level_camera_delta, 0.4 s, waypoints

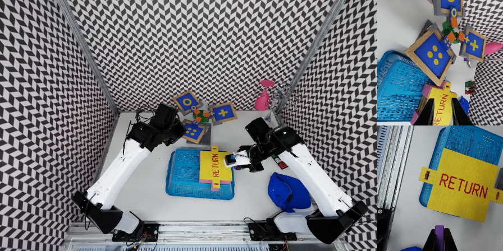R 193 650 305, -42 91 1, -22 -12 97, 9. L -39 584 437, 37 73 58, 74 -61 29, 24. Camera 905, -1 78 63, 100 1 0

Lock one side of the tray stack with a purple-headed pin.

R440480605483520564491 L500500500500500500499
